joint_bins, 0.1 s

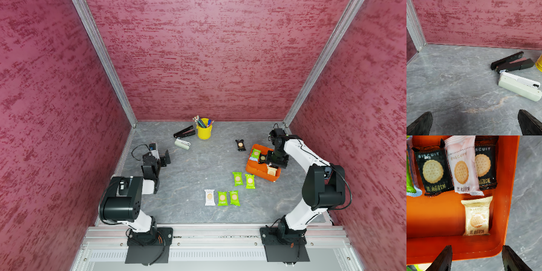R joints 1 98 73 -61 10 24, 323 -328 101, 8 -18 -98, -40 -91 13, 53. L joints 0 89 21 52 -2 -4, 397 315 115, 96 5 -28, 7 -100 5, 92. Camera -131 74 893, 64 -1 -77, -1 -100 1

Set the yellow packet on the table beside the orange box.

127 130 128 129 128 128 148 128 128 128 128 128 128 255
